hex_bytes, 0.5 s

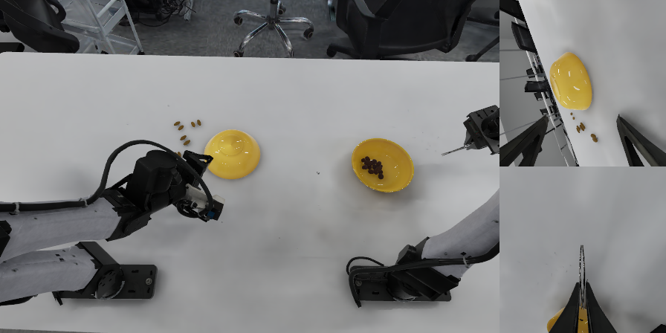R 527 628 385, 9 99 14, 30 11 -95, 7. L -120 663 324, 47 63 61, -39 77 -50, 91. Camera 715, -1 89 46, 100 1 0

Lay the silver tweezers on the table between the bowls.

5456FA71D8177E6750FB0800800800800800800012
